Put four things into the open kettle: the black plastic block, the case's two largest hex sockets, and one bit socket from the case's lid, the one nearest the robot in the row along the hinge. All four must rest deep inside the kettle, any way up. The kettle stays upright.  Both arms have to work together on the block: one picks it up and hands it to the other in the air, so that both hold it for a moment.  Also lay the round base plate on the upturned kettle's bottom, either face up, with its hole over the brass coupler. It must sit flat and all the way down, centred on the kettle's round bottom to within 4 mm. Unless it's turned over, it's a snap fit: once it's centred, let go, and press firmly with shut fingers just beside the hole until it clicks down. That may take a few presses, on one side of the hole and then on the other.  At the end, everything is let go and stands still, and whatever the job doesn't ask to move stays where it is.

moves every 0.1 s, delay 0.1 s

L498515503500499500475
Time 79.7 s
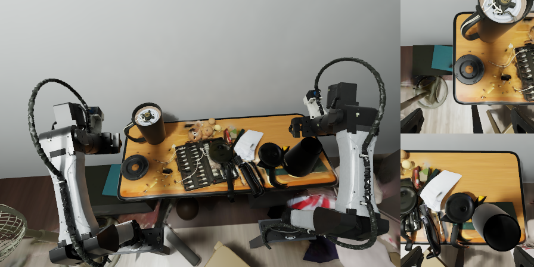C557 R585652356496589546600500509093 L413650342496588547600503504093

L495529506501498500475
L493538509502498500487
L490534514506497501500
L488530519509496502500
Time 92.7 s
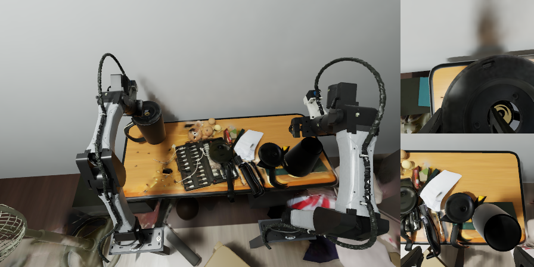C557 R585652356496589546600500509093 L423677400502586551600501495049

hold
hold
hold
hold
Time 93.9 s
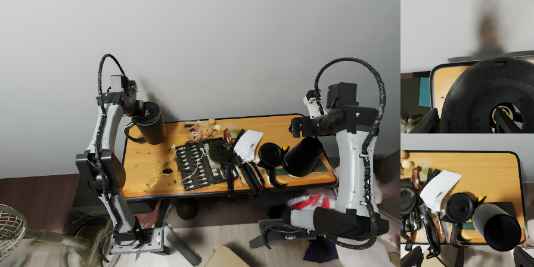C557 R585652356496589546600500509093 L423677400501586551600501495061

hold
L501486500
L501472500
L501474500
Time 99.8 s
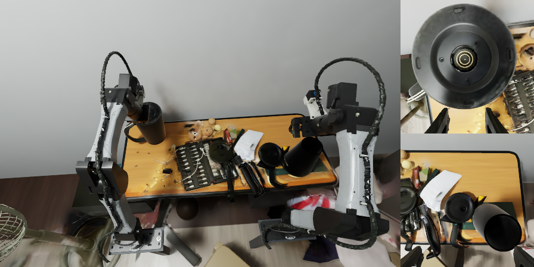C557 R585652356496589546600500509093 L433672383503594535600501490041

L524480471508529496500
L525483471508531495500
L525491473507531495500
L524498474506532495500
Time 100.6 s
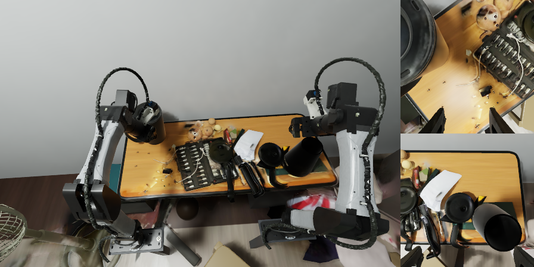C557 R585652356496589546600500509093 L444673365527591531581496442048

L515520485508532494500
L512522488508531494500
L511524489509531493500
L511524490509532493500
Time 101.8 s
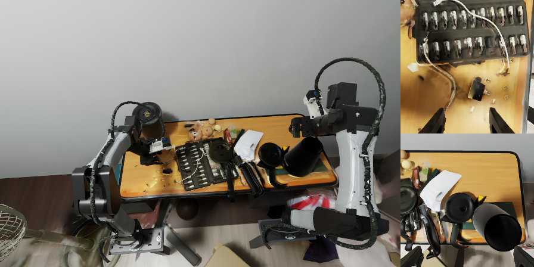C557 R585652356496589546600500509093 L450702353550586505515498401048

L507514491501514493500
L506511491501512493500
L506507492501511493500
L506508492500510494500
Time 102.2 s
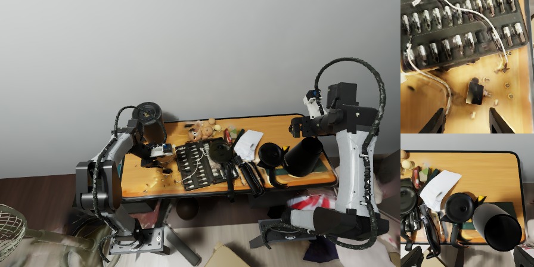C557 R585652356496589546600500509093 L450708352552586500501500400048

L506509491498509494500
L506508490498508494500
L506508490498508494500
L507508490498508494500
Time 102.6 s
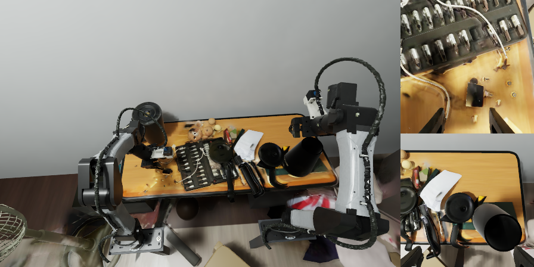C557 R585652356496589546600500509093 L450711352552585497492502400048

L507506491498507494500
L507503491497505494500
L506500492497503494500
L507499492497502494500
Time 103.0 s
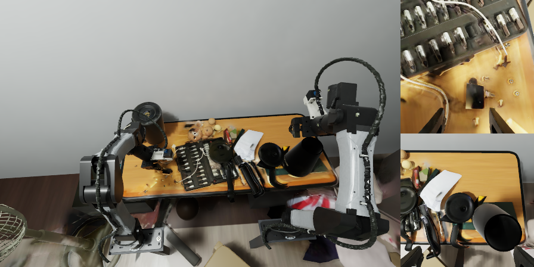C557 R585652356496589546600500509093 L450713351552585496488503401048

L507499492497502494500
L506499492497501494500
L505499493496501495500
L503499494497500497500
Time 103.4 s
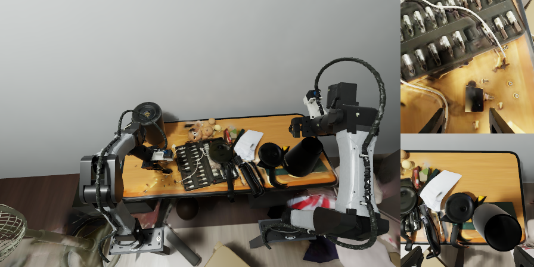C557 R585652356496589546600500509093 L451713351554584495486503401048

L501499496497500498500
L500498497
L499498498
hold
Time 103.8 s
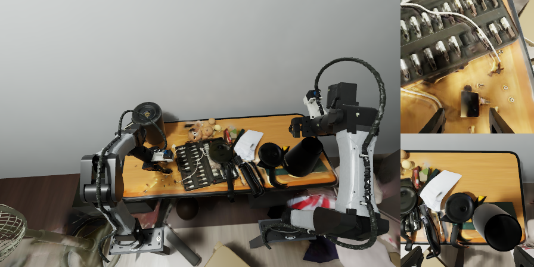C557 R585652356496589546600500509093 L452713349557582492486500401048

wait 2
L499500502
L500500502
L500500502
L500500502
L500500502
L500500502
L499509499
L498516496
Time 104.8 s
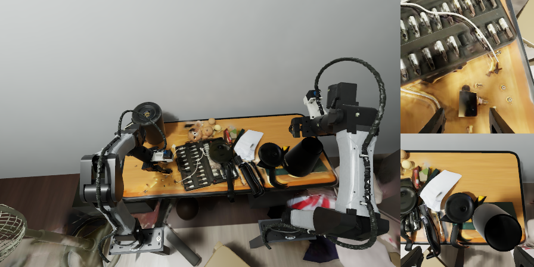C557 R585652356496589546600500509093 L452713349557582492486500401048

L498521494
L498523495
L499520499
L499517502
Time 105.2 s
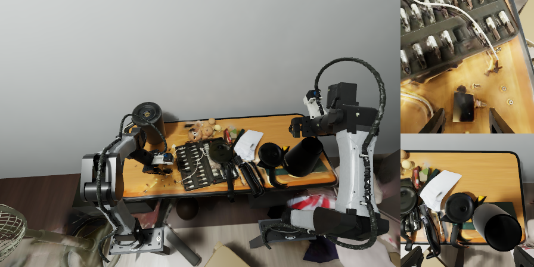C557 R585652356496589546600500509093 L452717347557582491486499401048

L499515501
L499515501
L499515499
L500514499
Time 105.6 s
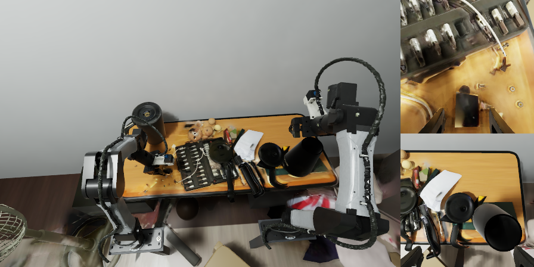C557 R585652356496589546600500509093 L452721348557582492486500401048

L500512498
L499509498
L500507498
L500506497
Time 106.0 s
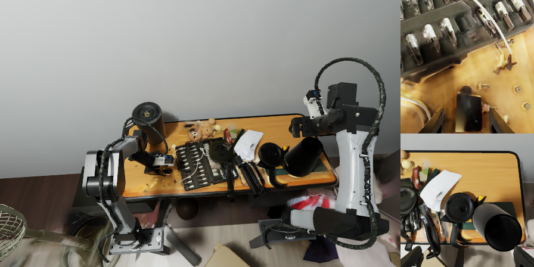C557 R585652356496589546600500509093 L452723349557582493486501401048

L499506497
L499505496
L500505496
L500504497
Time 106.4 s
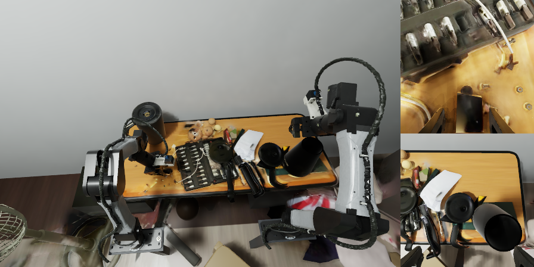C557 R585652356496589546600500509093 L452724349557582493486501401048

L499503498
L499502499
hold
hold
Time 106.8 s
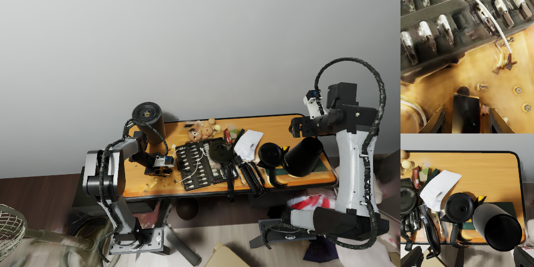C557 R585652356496589546600500509093 L452724348557582492486500401048

hold
L500500500500500501460
L500500500500500501460
L500500500500500500473
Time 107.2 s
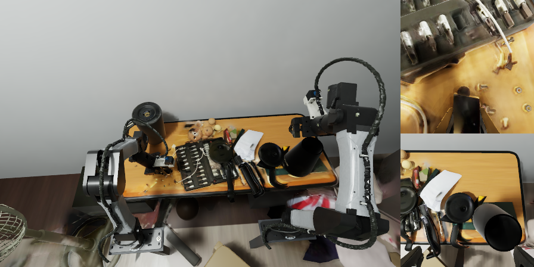C557 R585652356496589546600500509093 L452724348557582492486500401026

L499500500500500500474
L500500500500500500474
L500500500500500500474
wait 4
R490503497498498504460 L502485499
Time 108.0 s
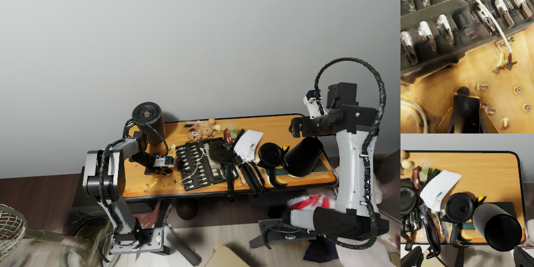C557 R585652356496589546600500509093 L452724348557582492486500401026

R481506494496496509460 L504470499
R473508492494494513474 L505457498
R466511489492492516494 L514448499502498497490
R462513487490491517500 L522446496502495494490
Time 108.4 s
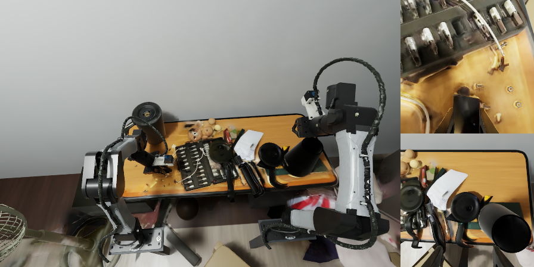C557 R582653355489589545599506512050 L452719348557582492486500401026

R465514487489492517500 L527454492500494493490
R465513487489493516500 L534459491499492489490
R466512487490493517500 L539463490498491487490
R464512486490492517500 L544465489499489485490
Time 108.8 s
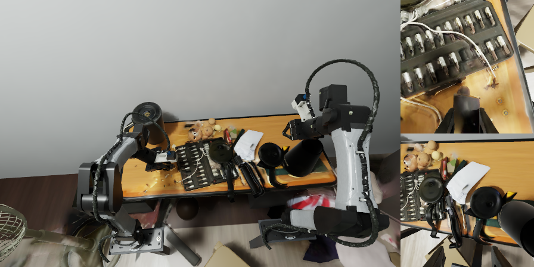C557 R573656353474589537596521519049 L459708346560580496490503401026

R473509489492495513500 L534472493499491487490
R473507489492494513500 L534471497501490487490
R471508489492494514500 L537469499501490486490
R467510487490493516500 L543466496502489485490
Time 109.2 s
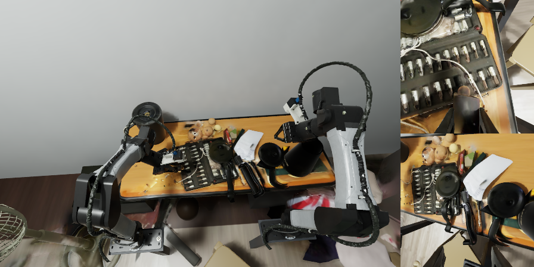C557 R565658351462587530592532523049 L468703342566575499498501400026

R474508489491494513500 L536469499503492486490
R474506490491495513500 L535468501503491486490
R472506489490494513500 L537468501502490485490
R468508486488493515500 L543465498503490484490
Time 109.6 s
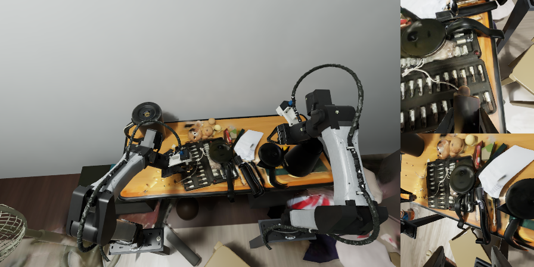C557 R559660349451584523586544525049 L478697339572569505505501400026

R475506489490495512500 L535467500503492486490
R475506488489495512500 L534465504504491486490
R473505488489495512500 L536465504504490485490
R469507486487493514500 L542463499505489485490
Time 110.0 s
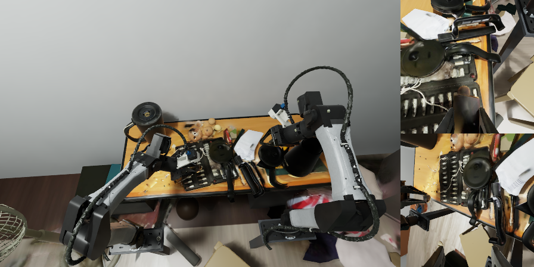C557 R551662347441580512579555526049 L489692336578561510513499401026

R477506489489495511500 L532466502505491487490
R477505489489495512500 L531462507506489486490
R474504488488495513500 L533461508506488485490
R469505486487494514500 L540459502506488484490
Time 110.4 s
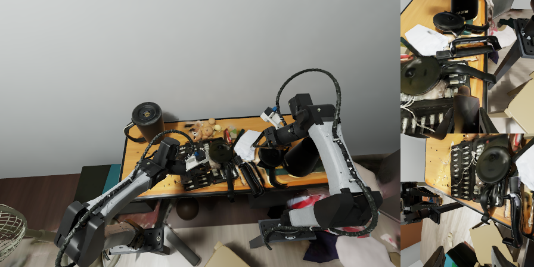C557 R545664345434575503574563525049 L498688333582556514518499402026

R476504489489495511500 L532462503506490486490
R472504489488495513500 L518466509506491488490
R467505487485493516500 L507472513506493491490
R460509484482491519500 L504475510506495492490
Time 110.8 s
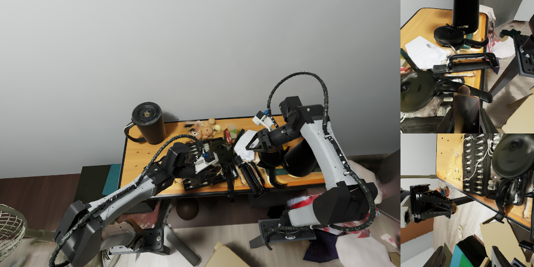C557 R538666342428569493566572523049 L506684331584551519524497403026

R458510484481491520500 L504477507506497493490
R459510485486494516500 L504477506506498493490
R460508486492498511500 L504479505506498494490
R464507489496500507500 L503485504505499495490
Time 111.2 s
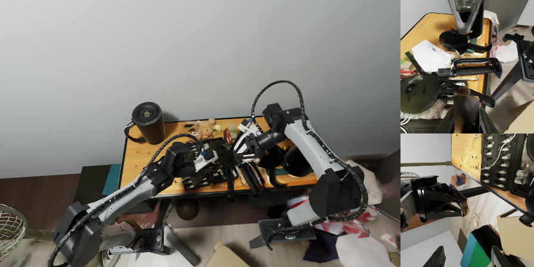C557 R526672338421556476553583517049 L506681333585548523527499404026

R469504492498502506500 L503491502503500497490
R475500496500502505500 L502497501
R483498497499502505500
R486498498499501504500
